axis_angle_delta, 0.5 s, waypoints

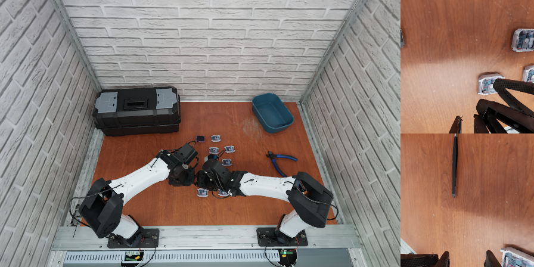R 217 48 78, 32 60 -73, -1 -77 -64, 36. L 204 84 92, 7 -24 -97, -5 -97 24, 11. Camera -148 50 987, 56 -2 -83, -1 -100 1

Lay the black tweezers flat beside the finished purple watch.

right position: 4.2 3.1 -1.1; rotation: -0.95 -0.24 -0.20 15.6; gripper: 3.6
left position: 1.0 7.6 1.6; rotation: 0.90 -0.43 -0.11 5.9; gripper: 4.0
